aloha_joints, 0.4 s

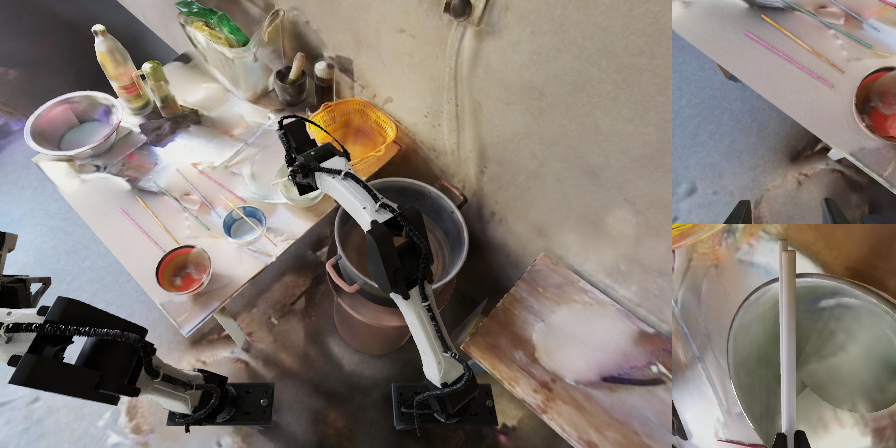R joints 34 139 128 -44 10 96, 522 85 112, 56 17 -81, -73 -36 -58, 4. L joints 81 97 96 -84 44 84, 165 522 252, 70 -5 -71, -8 -100 -1, 34. Camera -90 10 877, 52 -1 -86, 0 -100 2
[1.409, 1.694, 1.683, -1.472, 0.770, 1.462, 0.36, 0.588, 2.431, 2.228, -0.762, 0.174, 1.677, 0.04]

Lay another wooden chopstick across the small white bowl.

[1.409, 1.694, 1.683, -1.472, 0.770, 1.462, 0.37, 0.583, 2.466, 2.210, -0.739, 0.165, 1.666, 0.00]
